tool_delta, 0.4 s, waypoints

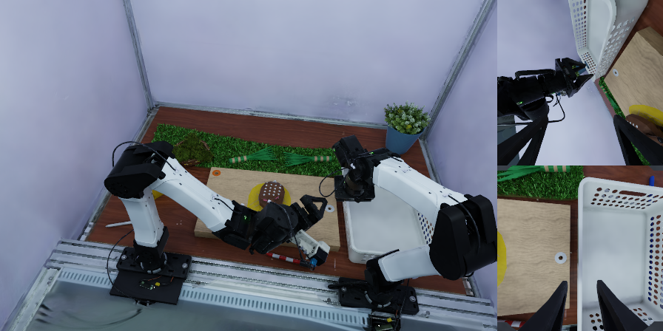R 306 752 634, 16 90 40, 99 -13 -11, 44. L 172 688 528, 73 24 64, -39 91 11, 93. Camera 882, 1 71 71, 100 -1 0

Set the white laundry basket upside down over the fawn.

R487497564501500500499 L500500500500500500501
